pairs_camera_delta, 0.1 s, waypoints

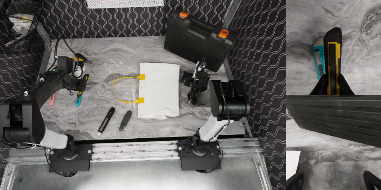R 279 -116 986, 8 -59 80, 98 21 6, 95. L -323 -49 934, 8 8 99, 98 16 -9, 23. Camera 885, -1 -47 -88

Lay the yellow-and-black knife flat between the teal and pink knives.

R: position x=+0 y=+0 z=+0 grip=+1 | L: position x=-99 y=+14 z=+10 rotation rx=-2.0 ry=-7.3 rz=-14.1 grip=-13
